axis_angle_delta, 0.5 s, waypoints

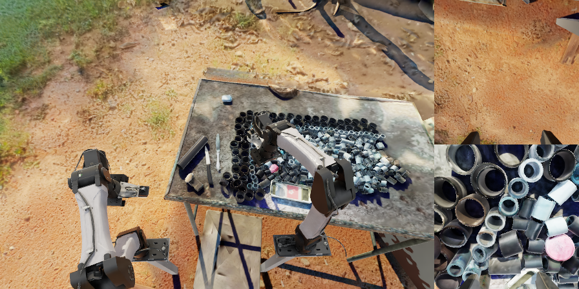R 312 -172 114, 10 7 -99, 46 -89 -1, 48. L 159 349 172, 23 -3 -97, -97 5 -23, 51. Camera -159 25 955, 55 -2 -83, -3 -100 0

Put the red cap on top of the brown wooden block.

right position: 1.5 -6.2 0.7; rotation: -0.22 0.18 0.96 20.7; gripper: 4.9
left position: 0.0 0.0 0.0; gripper: 5.2
